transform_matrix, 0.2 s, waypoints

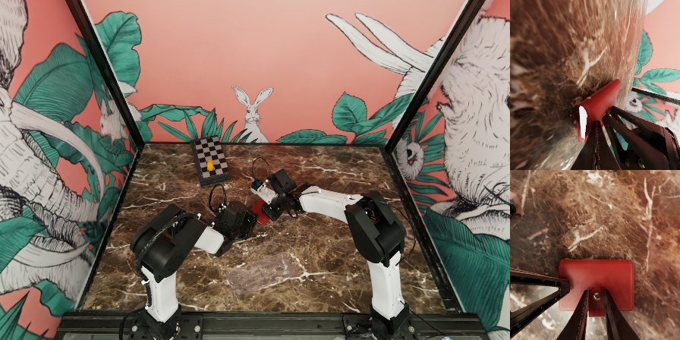R 383 11 31, 31 39 -86, 78 -63 0, 21. L 356 52 28, 66 -50 -56, 47 -30 83, 0. Camera -124 67 878, 64 -1 -77, 0 -100 2
right matrix: 0.543 0.780 0.312 0.383 0.672 -0.626 0.395 0.011 0.503 -0.005 -0.864 0.031; gripper: 0.021
left matrix: 0.584 0.474 0.658 0.356 0.810 -0.299 -0.504 0.052 -0.042 0.828 -0.559 0.028; gripper: 0.000

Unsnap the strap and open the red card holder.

right matrix: 0.502 0.782 0.369 0.396 0.641 -0.623 0.448 0.023 0.581 0.012 -0.814 0.057; gripper: 0.015
left matrix: 0.581 0.533 0.616 0.342 0.813 -0.335 -0.477 0.063 -0.048 0.777 -0.627 0.004
